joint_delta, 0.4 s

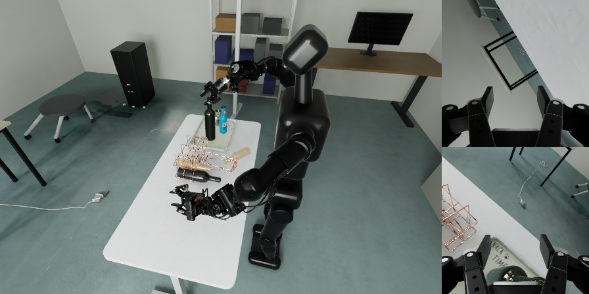R joints 84 -50 15 87 74 -44 -5, 536 -222 341, 72 27 -65, 59 -73 35, 66. L joints -60 49 24 -76 6 19 -31, 500 360 142, 91 -17 -37, -24 51 -82, 57. Camera 101 954 1020, 21 -74 -64, -96 -27 0

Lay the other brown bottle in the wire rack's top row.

R638563277608693499614494 L578477426544484530464499
